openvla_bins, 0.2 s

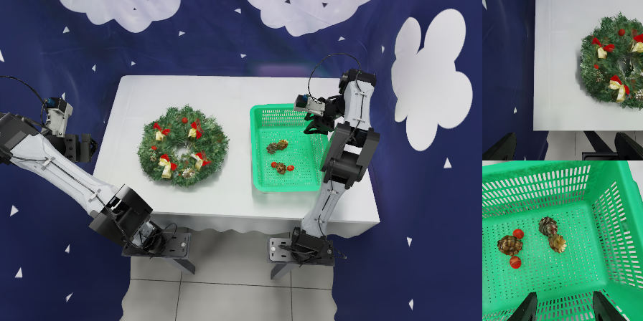R 224 -120 965, -53 30 79, 16 -88 44, 53. L -427 -39 745, 3 -11 99, 100 4 -3, 92. Camera 953, 1 -46 -89

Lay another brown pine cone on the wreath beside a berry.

118 140 147 128 126 123 149 128 128 128 128 128 128 255
